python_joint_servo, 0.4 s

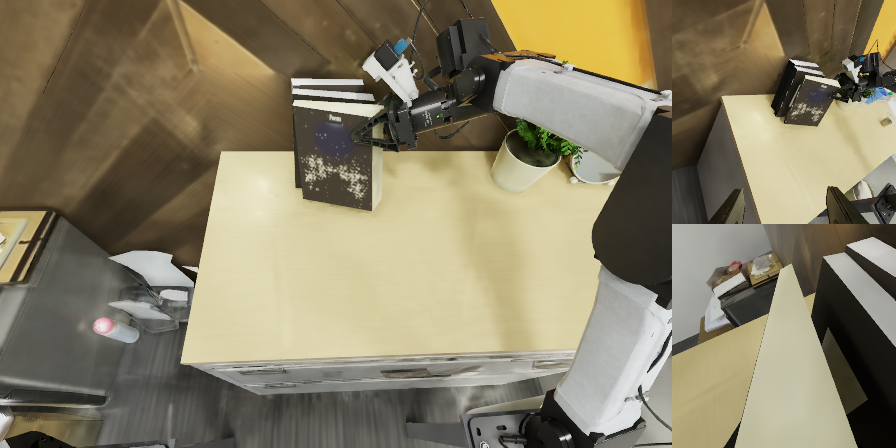R joints 10 121 100 -37 -58 -35, 459 -83 174, 13 88 -45, 91 -28 -29, 40. L joints 41 77 89 -90 66 43, 265 338 348, 66 -63 -40, -41 -76 51, 52. Camera 47 3 558, 51 -7 -85, -7 -100 4
right.servo_j([0.181, 2.111, 1.738, -0.638, -1.011, -0.603])
right.gripper.move(0.040)
left.servo_j([0.714, 1.342, 1.555, -1.572, 1.146, 0.751])
left.gripper.move(0.052)

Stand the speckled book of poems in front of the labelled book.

right.servo_j([0.150, 2.186, 1.834, -0.744, -1.142, -0.769])
right.gripper.move(0.000)
left.servo_j([0.706, 1.351, 1.576, -1.555, 1.078, 0.745])
